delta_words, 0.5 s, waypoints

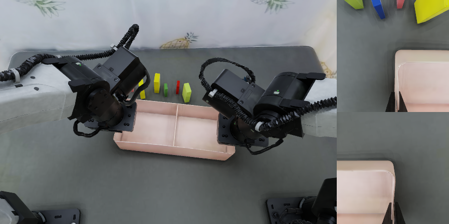R 171 518 191, 3 98 20, 99 -1 -11, 2. L -106 520 223, 3 98 20, 99 -1 -11, 2. Camera 571, 3 90 44, 100 -3 0

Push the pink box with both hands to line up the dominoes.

R left 62 up 2 away 40 ccw 8 close 2 L left 60 up 5 near 1 ccw 9 tipleft 1 close 2
